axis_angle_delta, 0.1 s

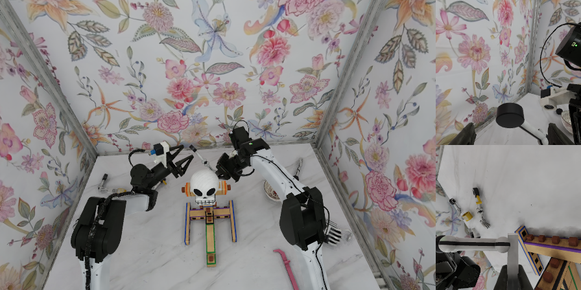R 466 -37 152, 14 64 -76, -44 -64 -63, 9. L 533 75 223, 54 -81 24, -84 -54 6, 70. Camera -60 -28 866, 70 -3 -72, -6 -100 -2

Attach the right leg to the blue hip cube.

right position: 0.0 0.0 -0.3; rotation: -0.46 0.46 0.76 0.2; gripper: 0.0
left position: 0.9 -0.9 -0.5; rotation: 0.37 0.89 0.27 1.6; gripper: 7.1
